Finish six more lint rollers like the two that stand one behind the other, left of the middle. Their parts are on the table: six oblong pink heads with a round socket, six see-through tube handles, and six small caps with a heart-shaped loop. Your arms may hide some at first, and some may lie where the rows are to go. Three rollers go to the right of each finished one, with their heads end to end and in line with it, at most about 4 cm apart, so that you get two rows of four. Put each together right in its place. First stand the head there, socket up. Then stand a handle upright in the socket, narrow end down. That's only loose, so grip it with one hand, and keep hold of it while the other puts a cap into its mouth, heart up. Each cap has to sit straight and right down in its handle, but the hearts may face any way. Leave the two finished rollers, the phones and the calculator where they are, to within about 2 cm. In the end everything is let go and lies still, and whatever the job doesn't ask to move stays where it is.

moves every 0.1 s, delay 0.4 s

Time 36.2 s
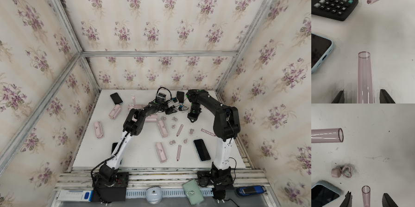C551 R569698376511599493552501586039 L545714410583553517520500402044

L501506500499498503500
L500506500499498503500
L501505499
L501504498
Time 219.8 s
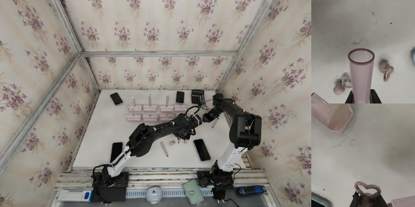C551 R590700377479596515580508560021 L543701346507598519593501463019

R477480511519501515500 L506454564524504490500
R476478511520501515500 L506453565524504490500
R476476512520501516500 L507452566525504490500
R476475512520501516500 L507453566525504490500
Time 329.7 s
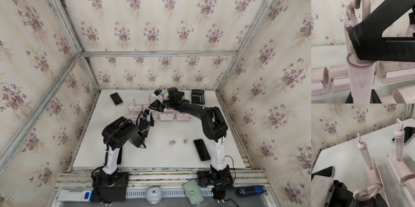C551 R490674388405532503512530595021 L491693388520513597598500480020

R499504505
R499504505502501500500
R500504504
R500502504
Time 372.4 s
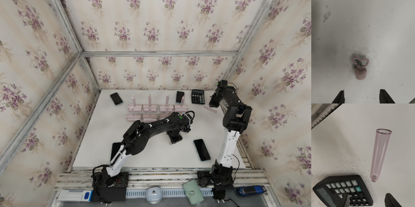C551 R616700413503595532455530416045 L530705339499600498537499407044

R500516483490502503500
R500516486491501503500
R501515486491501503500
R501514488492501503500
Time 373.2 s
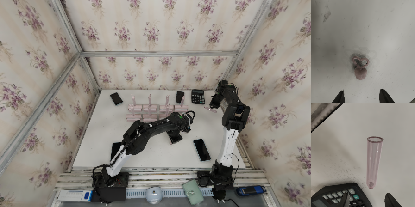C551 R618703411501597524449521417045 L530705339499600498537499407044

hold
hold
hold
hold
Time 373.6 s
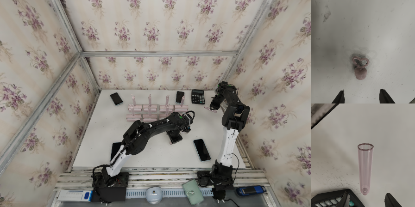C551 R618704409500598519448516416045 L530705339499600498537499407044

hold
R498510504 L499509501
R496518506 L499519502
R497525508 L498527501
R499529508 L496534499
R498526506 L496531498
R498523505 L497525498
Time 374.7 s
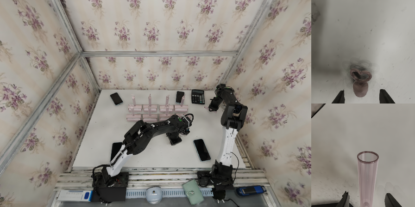C551 R619712410499598518448515416045 L530713339499600498537499407044

R497502501501500500490 L495505497499500501493
R497502501501500500495 L494505497
R497502500 L495504497
R497500500 L497502498
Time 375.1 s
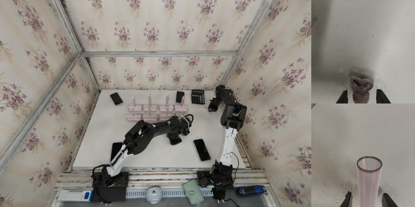C551 R619715411499598519448516416036 L531715340500600499537499407033

R498498501 L498500499
R498498501
R498498501500500500495 L500499499500500500495
R498498501500500500495 L500498500500500500495
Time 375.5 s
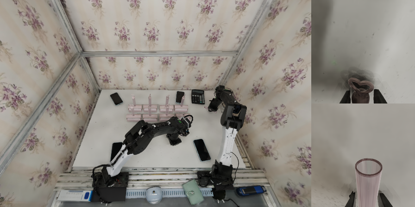C551 R619716411499598519448516416029 L530717339499600498537499407029

R499498500500500499490 L500498500500500500490
R501498500500500499490 L500498500500500500490
R503498499500500500490 L501498500500500500490
R503498499500500500490 L500498500500500500490
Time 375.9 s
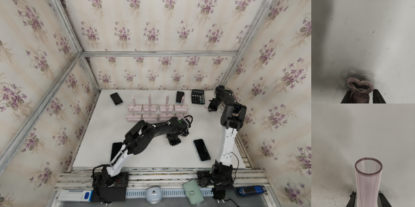C551 R618716411499598520448516416026 L530717339499600498537499407026

R503498499500500500495 L500498500500500500495
R503498499500500500495 L500498500500500500495
R503498499500500500495 L500498500501500500495
R502498499500500500505 L500498500501500500505
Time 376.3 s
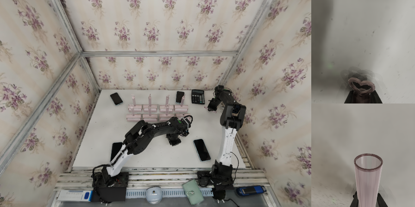C551 R617716412499598520448516416020 L530717339499600498537499407021

R501498499 L500498501
L500498502
R500480499 L499480502
R500461499 L499461501
R499456501504495498500 L501453504505498495500
R499460501509490497500 L503450507510496490500
R496471496511485496500 L502460513514494486500
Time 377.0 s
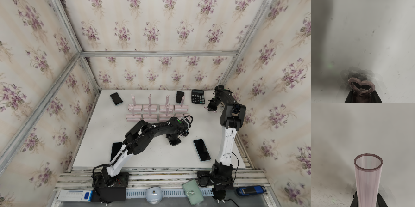C551 R617716411499598520448516416020 L530717339498600498537499407021

R494475498514481495500 L504474519516492483500
R492477504519478494500 L508488528517491481500
R491477509522477493500 L512494535519490479500
R488478510523477493500 L516492541521489477500
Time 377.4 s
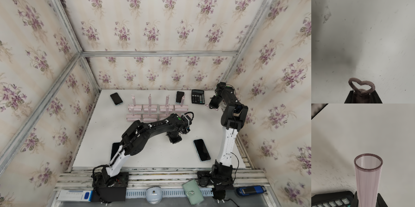C551 R617707410499598521452518414020 L530706339502600502538501408021

R487478513524476493500 L519486543522489476500
R486479513525476493500 L522480543523490474500
R483479512525476493500 L522478544524490473500
R481477512525476493500 L520475544524490473500
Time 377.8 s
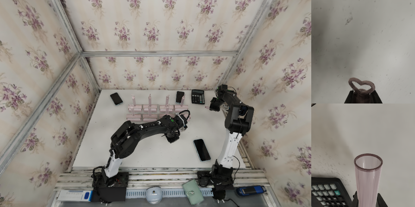C551 R614704405497595530469528409020 L528704343514598515545507411021

R479473513526475493500 L520472544524489472500
R478470513526475492500 L520468545525489472500
R477469513526474492500 L520465545525489471500
R476469512526474493500 L519463545525489471500
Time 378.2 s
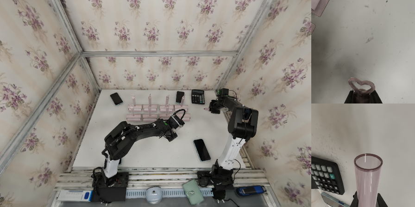C551 R611703402494590543489542410020 L529705351528591532554512417021

R476470511526474493500 L518461544525489471500
R476470509526475493500 L516462541525490472500
R476469509526475493500 L515465538523490473500
R476468508527475493500 L512472533520491477500
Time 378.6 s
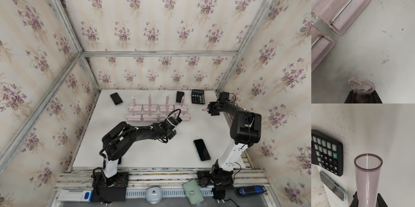C551 R606700400488582555509556418020 L531704360540578549563515424021

R476468508527474492500 L510478529517492480500
R476469506527474492500 L507481524515493483500
R477469505527474492500 L505482520513494485500
R477469503527474493500 L503484515510496488500
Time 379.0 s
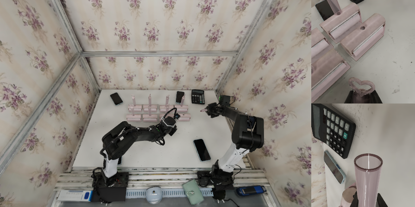C551 R600697399478574564528567431020 L534699369549558565572515432021

R477469501528475493500 L502485512508497490500
R476469500528475493500 L501487510506497492500
R475470499528475492500 L501490508505497493500
R474469499528474492500 L500492507504498494500
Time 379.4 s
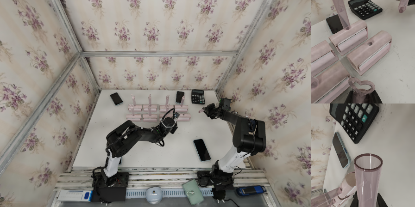C551 R594694397467564569544575451020 L536697373552546572576513437021

R473470498528474493500 L500493507504498494500
R473470497528474493500 L501494506504498495500
R473471496528474493500 L501494505503499496500
R472471497528474493500 L502493503503499497500
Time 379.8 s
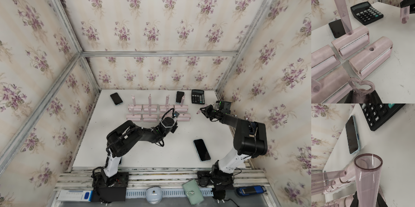C551 R588691395455555570555579474020 L536695374552543574577512438021

R470471498528474493500 L502493502502500498500
R468471498528473494500 L501496501
R467473498527473494500
R468475500527474494500
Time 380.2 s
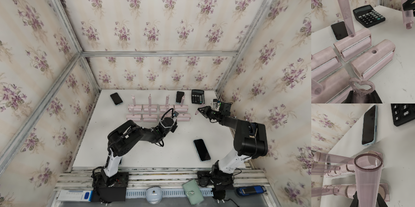C551 R582688393443545568562578500020 L536695376552540575579511440021

R469476503527474494500
R470478507527474495500
R471482507526474495500
R472488505524475495500
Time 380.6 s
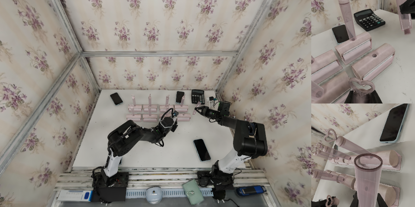C551 R575683391431537562563572527020 L537694376553538576579511440021

R472493503523475495500
R475499501520476496500
R478503499518478496500
R483506498515481498500
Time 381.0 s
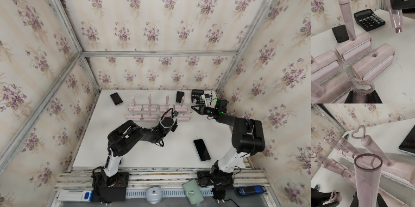C551 R567679393421530553559560554020 L537694376553538576579511440021

R485507497513483499500
R486508497510487500500
R487508497507490501500
R488507497505493502500
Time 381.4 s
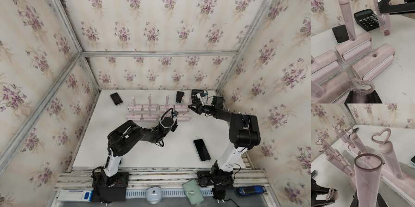C551 R561679395413527542550546573020 L537694376553538576579511440021

R490505498504494503500
R490506499503495503500
R490509498503495503500
R489511498502495503500
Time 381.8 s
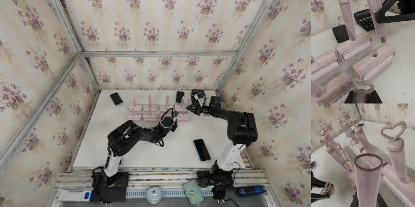C551 R559682394411527536545540580020 L537694376553538576579511440021

R490510497501496503500
R492507498501496503500
R493504498501496503500
R493503498501496503500
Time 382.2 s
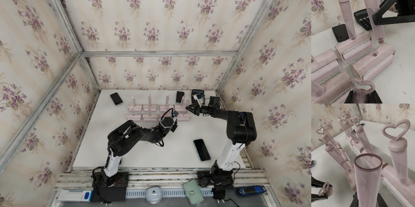C551 R558683395411527536544538581020 L536694376552538576579511440021

R493503498501496503500
R494503498501497503500
R494502498500497503500
R496501498500498502500
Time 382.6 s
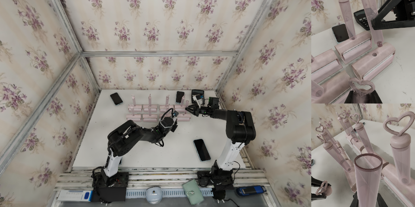C551 R557685394410527536544538582020 L536694376552538576579511440021

R498499499
hold
hold
hold
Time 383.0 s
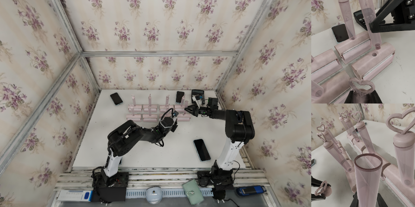C551 R556686394409525534541538583020 L537694376553538576579511440021

hold
R498505500 L503491502
R496508501 L505482505
R496511501 L510468508
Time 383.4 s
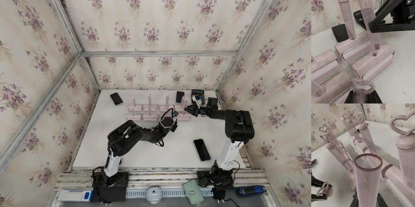C551 R556685394409524533540538584020 L537694376553538576579511440021

R498512501 L512456511
R501509502 L510458509
R501507502 L510457509
R501506502 L510461510499499501500
R501507502 L511461511
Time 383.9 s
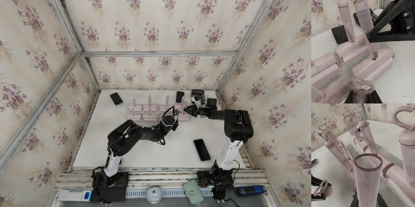C551 R554687394408524532539539583020 L539691378552539576579511440021

R501507502 L513461514
R501507502 L514466517
R501506502 L513476517497499502500
R501505502 L515490521496500503500
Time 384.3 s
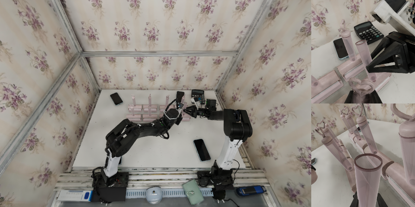C551 R554689394408523532539538584020 L543677382553537576579510440021

R501506501 L517505523495500504500
R501505501 L517523513494501504500
R501505501 L516533501495502504500
R501505501 L512535493496502503500
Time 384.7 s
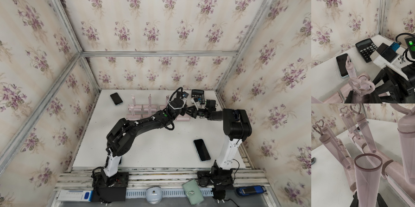C551 R554690394408523532539538584020 L549659388554532578580509441021

R501505502500501499500 L510532492497501502500
R501505502501501498500 L509530491
R501505503 L510529490
R502505503501501498500 L509524492
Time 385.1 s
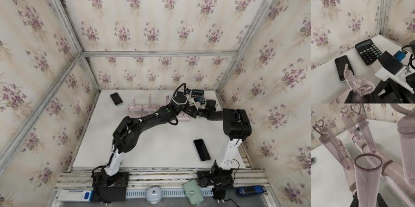C551 R554690394408523532539537584020 L553661393553536577580509441021

R502505504502501498500 L507518495
R502505503 L505514497
R502504503 L505513497
R502505501504501498500 L504513497
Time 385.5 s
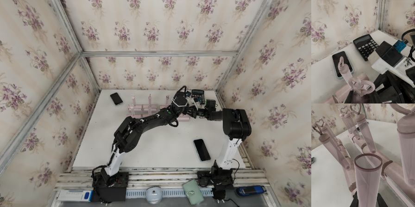C551 R554691395408523533539537584020 L554667392553538576579510440021

R501505500506501498500 L504514497
R501505498511501498500 L504513497
R501504495514501498500 L503510498
R501503494516501498500 L501503499
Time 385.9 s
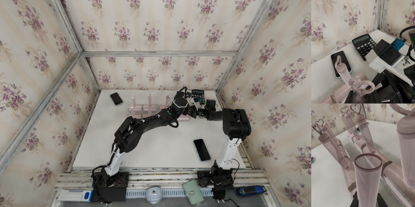C551 R554691395408522533539535585020 L554667391553538576579510439021

R501503494517501498500
R501503494517502498500 L499497501
R501503494517502498500 L499498500
R501502496515502498500 L499498500
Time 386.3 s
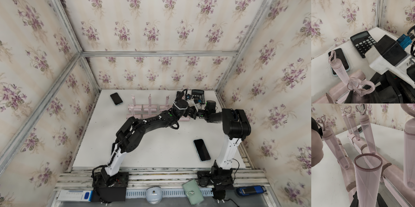C551 R554691394408519535539525589020 L555671390553539575579509440021

R501502497512502499500
R502501499508502499500 L499498500
R502501501504502499500 L499498500
R501501502 L499498500
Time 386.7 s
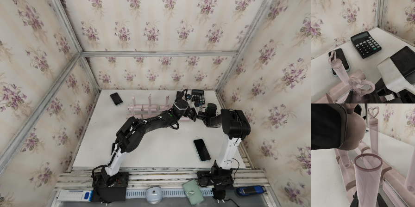C551 R554691391408514538539508592020 L555671391553538576580509440021

R502501502 L499498500
R502501502 L499498500
R502501502 L499498500
R501501502
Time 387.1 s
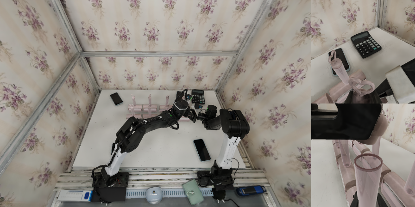C551 R554691390409511539539501592020 L555671391553538576580509440021

R501501502 L500498500
R501501502 L500498500
L500498500
L500498500
L499498500
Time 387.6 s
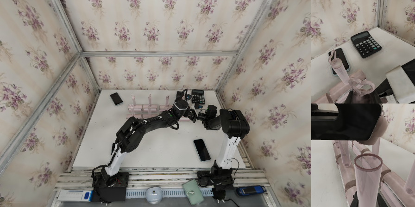C551 R554691390409511539540500592020 L555671390553538576580509440021

L500498500
L500502499
L500505499
L499508499
L499508499
L500507500
L501505500
L501504501
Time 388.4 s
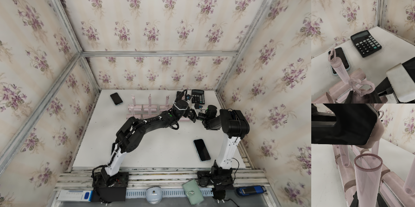C551 R554691390409511540540500592020 L555673390552539576579509440021

L502505501
L502505501
L502504501
L502505501
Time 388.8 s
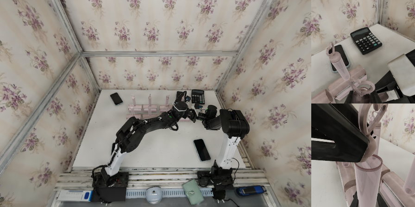C551 R554691390409511540540500592020 L554675390552540575579510440021

L502506501
L502506501
L502506501
L502507501500500499500
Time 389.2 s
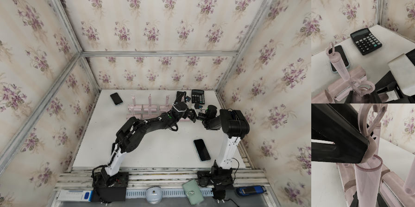C551 R554691390409511540540500592020 L554675390553539576580509440021

L502507502
L503508502501500499500
L503508502
L503505502501500498500
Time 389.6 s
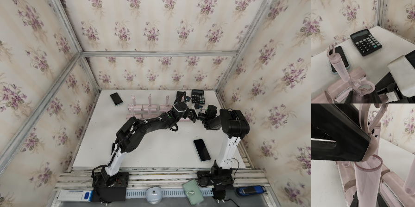C551 R554691390409511540540500592020 L555675390553538576580509440021

L503504502
L503503502501500498500
L503503502
L502503501501500498500
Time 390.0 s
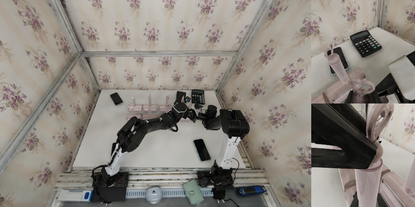C551 R554691390409511540540500592020 L555676391554536577580508440021

L502502501
L501503500503500496500
L501503500505500493500
L500503499507500490500
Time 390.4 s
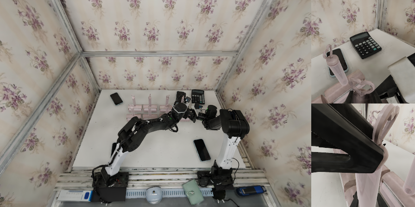C551 R554691390409511540540500592020 L556676391554534577580508440021

L500501499509500488500
L500502499510500487500
L499502499510500486500
L499502499510500487500
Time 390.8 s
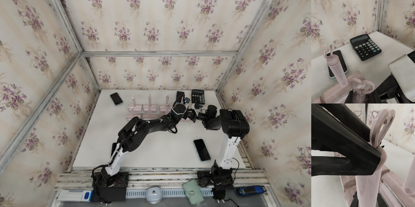C551 R554691390409511540540500592020 L556677391555529578580506441021

L499502499509500488500
L500502499506500492500
L500503499503500496500
L500503499
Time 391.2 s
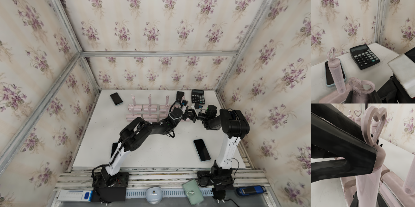C551 R554691390409511540540500592020 L556676391558513580581502441021

L500504499
L501504500
L501504500
L501503500
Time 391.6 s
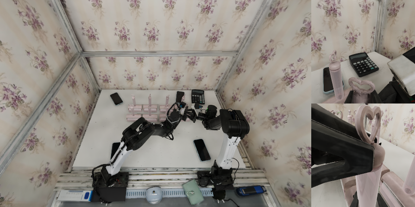C551 R554691390409511540540500592020 L555676391559502581581499441021

L501503500
L501503500
L501503500
L501503500
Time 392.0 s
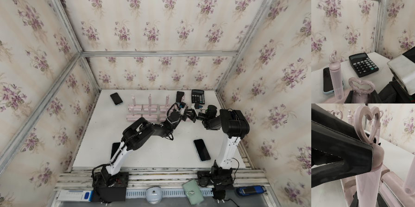C551 R554691390409511540540500592020 L555676391559501581581498441021

L501503500
L501503500
L501503500499500501530
L501503500499500501530
L501502500499501501519
L501496499
L499476498503501496500
L498460497505501493500
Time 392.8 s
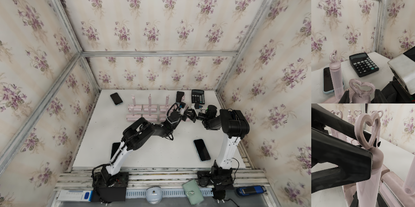C551 R554691390409511540540500592020 L555677391559502581581499441040

L497456497505501493500
L497450496506501492500
L496446496507501491500
R500500499500499500540 L495446495507500491500
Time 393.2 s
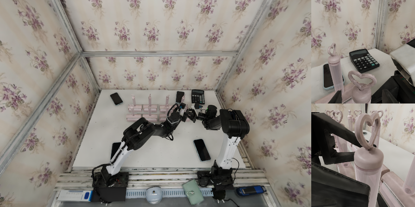C551 R554691390409511540540500592020 L555680391559505581581499441050

R500500499500499500540 L495447495507500492500
R499496499503498501540 L489453486506501493500
R499491499507497501523 L483458478505501494500
R500479500510497501515 L478464471504500495500
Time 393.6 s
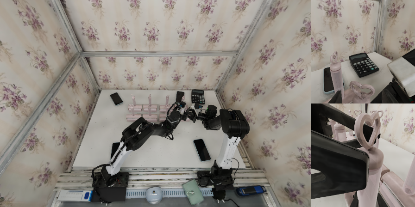C551 R554692390409512541541501591028 L555675391559502581581498441050

R501468500513498500500 L477466469504500495500
R501464500514498500500 L480467473504500494500
R500459500515497500500 L481469478504499494500
R506462496513497500500 L486470487505499494500
